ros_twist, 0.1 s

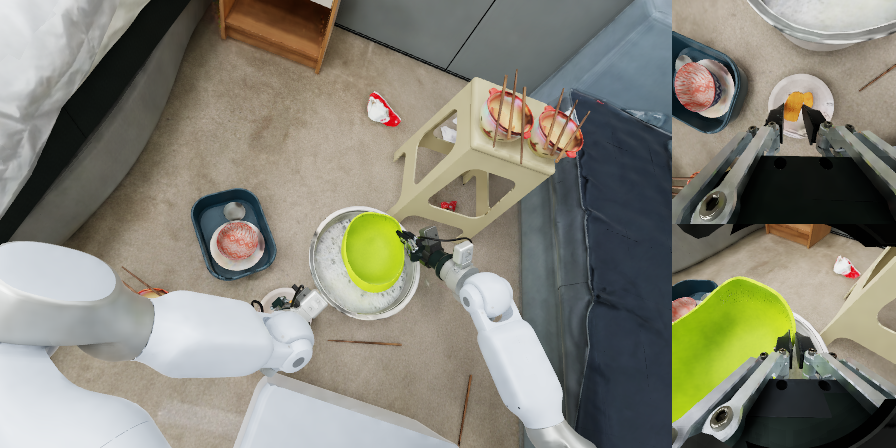R 627 23 227, 56 53 -64, 69 -73 0, 9. L 347 235 144, 36 -3 -93, -41 -91 -12, 26. Camera 194 302 1025, 43 -11 -90, 29 -92 26

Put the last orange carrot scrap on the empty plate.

right_twist: {linear: {x: 0.000, y: 0.000, z: 0.000}, angular: {x: 0.00, y: 0.00, z: 0.00}}
right_gripper: {position: 0.000}
left_twist: {linear: {x: -0.051, y: 0.046, z: -0.205}, angular: {x: -0.03, y: -0.04, z: -0.01}}
left_gripper: {position: 0.015}
